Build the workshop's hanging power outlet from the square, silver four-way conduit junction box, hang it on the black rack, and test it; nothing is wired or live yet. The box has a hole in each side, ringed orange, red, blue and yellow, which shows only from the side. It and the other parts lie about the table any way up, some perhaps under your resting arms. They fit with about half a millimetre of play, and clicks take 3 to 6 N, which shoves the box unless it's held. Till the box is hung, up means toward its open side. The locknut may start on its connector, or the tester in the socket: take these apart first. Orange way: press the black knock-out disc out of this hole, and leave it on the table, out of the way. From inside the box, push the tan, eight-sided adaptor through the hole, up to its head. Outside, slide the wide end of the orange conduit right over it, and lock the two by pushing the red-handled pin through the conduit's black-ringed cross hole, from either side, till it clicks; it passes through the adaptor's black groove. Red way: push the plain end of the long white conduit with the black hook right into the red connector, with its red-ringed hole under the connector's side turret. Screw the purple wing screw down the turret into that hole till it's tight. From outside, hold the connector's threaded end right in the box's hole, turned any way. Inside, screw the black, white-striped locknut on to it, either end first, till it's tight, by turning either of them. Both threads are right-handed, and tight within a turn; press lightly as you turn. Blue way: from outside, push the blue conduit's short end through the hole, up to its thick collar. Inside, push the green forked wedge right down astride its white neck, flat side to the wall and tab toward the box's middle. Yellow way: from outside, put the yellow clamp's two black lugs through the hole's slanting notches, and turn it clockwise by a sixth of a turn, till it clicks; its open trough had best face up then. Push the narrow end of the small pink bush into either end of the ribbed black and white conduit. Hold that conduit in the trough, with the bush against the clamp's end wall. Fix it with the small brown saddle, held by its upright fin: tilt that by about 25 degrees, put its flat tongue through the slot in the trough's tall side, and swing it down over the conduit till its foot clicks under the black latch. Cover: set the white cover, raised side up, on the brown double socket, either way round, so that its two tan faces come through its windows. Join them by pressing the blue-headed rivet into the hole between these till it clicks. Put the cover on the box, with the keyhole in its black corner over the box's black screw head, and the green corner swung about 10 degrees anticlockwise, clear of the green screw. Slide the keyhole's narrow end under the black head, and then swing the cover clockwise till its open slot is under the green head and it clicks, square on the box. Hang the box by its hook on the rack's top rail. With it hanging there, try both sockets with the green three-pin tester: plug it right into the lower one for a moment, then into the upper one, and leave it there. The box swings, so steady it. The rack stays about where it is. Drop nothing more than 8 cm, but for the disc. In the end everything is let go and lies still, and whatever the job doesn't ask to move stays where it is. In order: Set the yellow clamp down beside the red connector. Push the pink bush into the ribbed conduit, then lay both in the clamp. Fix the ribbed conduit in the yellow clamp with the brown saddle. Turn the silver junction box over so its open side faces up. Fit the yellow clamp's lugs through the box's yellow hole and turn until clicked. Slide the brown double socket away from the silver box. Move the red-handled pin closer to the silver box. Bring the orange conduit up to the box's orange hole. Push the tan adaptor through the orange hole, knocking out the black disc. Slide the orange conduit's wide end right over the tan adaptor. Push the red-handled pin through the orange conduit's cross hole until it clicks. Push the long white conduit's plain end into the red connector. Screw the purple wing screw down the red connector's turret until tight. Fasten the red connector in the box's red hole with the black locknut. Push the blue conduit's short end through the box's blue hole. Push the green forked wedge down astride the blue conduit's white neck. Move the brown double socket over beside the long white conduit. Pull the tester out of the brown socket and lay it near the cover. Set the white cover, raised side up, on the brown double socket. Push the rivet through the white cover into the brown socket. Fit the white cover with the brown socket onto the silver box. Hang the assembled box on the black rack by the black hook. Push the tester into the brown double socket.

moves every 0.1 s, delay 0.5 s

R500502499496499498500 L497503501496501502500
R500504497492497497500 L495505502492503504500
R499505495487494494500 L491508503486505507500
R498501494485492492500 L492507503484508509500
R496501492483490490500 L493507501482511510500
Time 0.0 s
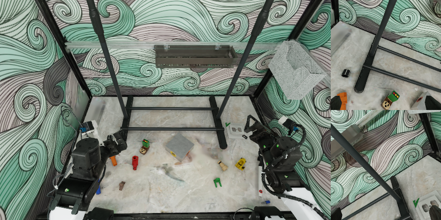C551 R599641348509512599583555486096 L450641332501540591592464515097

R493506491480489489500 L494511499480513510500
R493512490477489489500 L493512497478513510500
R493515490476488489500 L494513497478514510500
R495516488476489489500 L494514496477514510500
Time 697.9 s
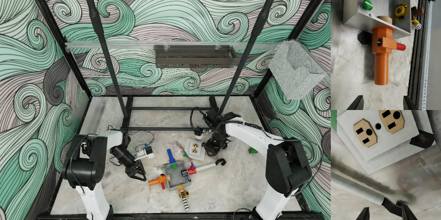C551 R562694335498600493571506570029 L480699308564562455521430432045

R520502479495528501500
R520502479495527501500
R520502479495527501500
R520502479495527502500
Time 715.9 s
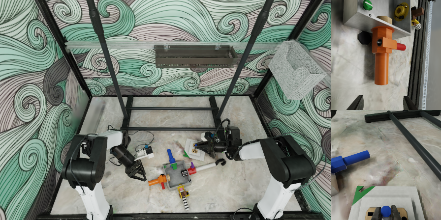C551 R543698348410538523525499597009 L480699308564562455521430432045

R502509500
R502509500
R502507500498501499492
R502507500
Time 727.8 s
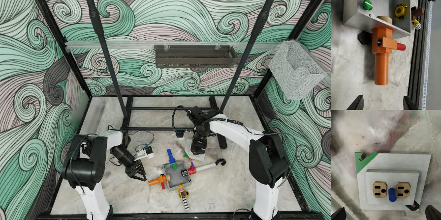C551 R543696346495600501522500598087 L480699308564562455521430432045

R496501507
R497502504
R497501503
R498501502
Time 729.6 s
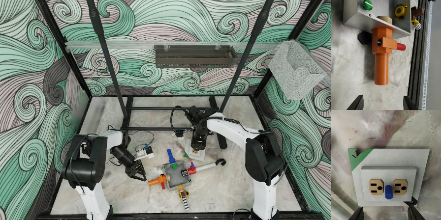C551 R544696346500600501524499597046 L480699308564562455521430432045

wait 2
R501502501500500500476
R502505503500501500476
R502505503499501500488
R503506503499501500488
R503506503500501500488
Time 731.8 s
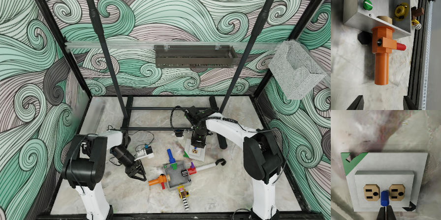C551 R544698348500600501524499597000 L480699308564562455521430432045

R503504496
R502503498
R501501498
hold
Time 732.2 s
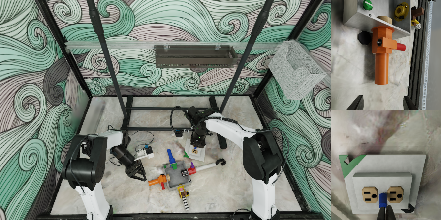C551 R543699348500600502524499597000 L480699308564562455521430432045

hold
hold
R500503499
R500505498
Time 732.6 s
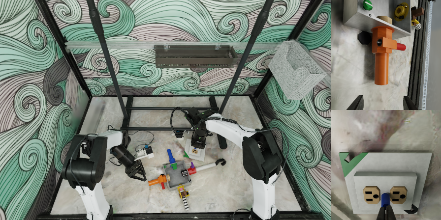C551 R544700347500600500524500597000 L480699308564562455521430432045

R501507498499500499500
R500507498
R501508498499500499500
R501511496498500498500
R502513495497500498500
R503515494496500498500
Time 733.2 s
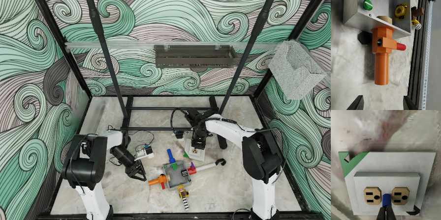C551 R544701347501600500524500597000 L480699308564562455521430432045

R503515495496500498500
R503515494496500498500
R503515494496500498500
R503515494496500498500
R503515494496500498500
R503515494496500498500
R503515494496500498500
R503515494496500498500
R503515494496500498500
R503515494496500498500
R502508496498500498500 L506506496500500499493
R501502498499500499500 L512512492500501498493
R500498500499501500540 L516517490
R499493501500502502540 L519518491
R499494504501502501540 L517518495
R499494505502502501540 L516517496500498498500
R498494504502501501540 L511513499499497498500
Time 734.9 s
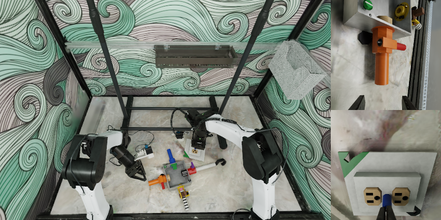C551 R544701347501600500524500597000 L481700307564562455521430432040

R498494504502501501522 L508508501499497498500
R498494504502501501506 L505505502
R498494504 L504503501
R498501504 L504503500
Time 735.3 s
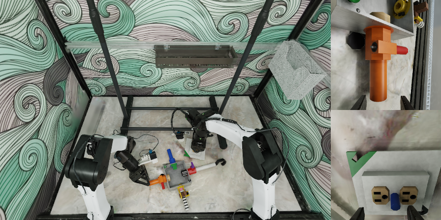C551 R545701346500600498524502597046 L484704304563562454519430431038

R498506504 L503503499
R498511504 L503502499
R500513501 L502501499
R501516499 L502500499500500500462
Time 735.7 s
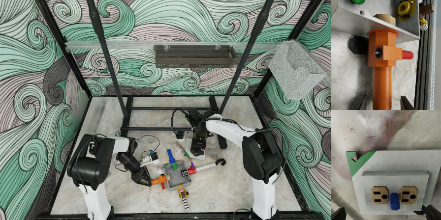C551 R545701346500600498524502597087 L486706304564562455519430431038

R502517498 L501500499500501500462
R501517498 L500500499500501500480
R502517497 L500500499500501500480
R502515497 L500500500500501500480
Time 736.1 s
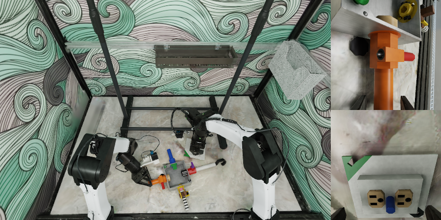C551 R544701348499600500524500597087 L487707304565561455520429432038

R502512497
R502509498
R502507498
R502507497
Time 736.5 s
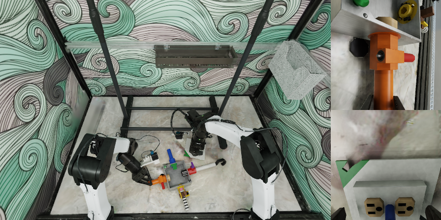C551 R544704348499600501524500597087 L487707304566561455520429432021

R502507497498501499460
R502507497498501499460
R502507496498500499460
R502506496498500499460
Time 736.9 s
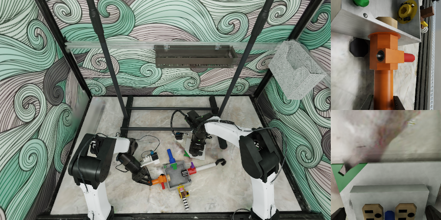C551 R544706348498600501524499597087 L487707304566560455519429433021

R502506496498501499460
R502506496
R502506496
R502506496
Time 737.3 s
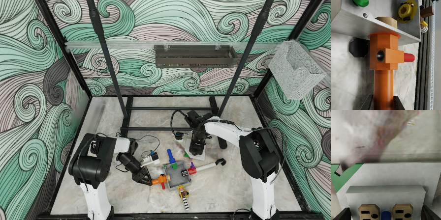C551 R544706348498600501524499597075 L487707304566560455519429433021

R502506496
R502506496
R502506496
R502506496
R502506496
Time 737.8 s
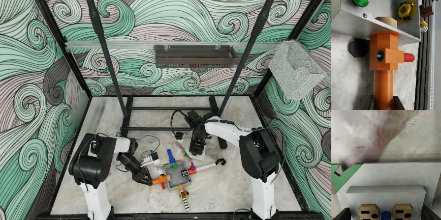C551 R544706348498600501525499597075 L487707304566560455519429432021

R502506496
R502506496
R502505498499500499514
R502503499500500499511
R502505499499499499509
R502502501
R500499502
R500498502
R500498502
R500499502
